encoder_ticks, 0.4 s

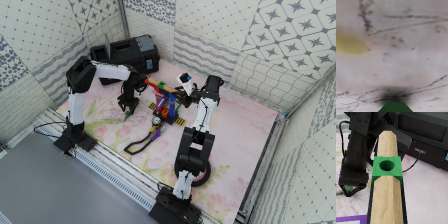R joints 14 104 87 -36 -67 -51, 373 -55 249, 1 95 -32, 100 -1 -1, 24. L joints -20 115 78 -71 8 -26, 261 185 32, -36 -4 -93, 12 -99 0, 49. Camera -131 -339 964, 46 30 -84, 54 -84 0
2202,3228,3034,1639,1290,1467,24,1822,3357,2934,1238,2139,1753,49

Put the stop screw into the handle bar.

2202,3228,3034,1639,1290,1467,0,1811,3358,2898,1287,2137,1745,50
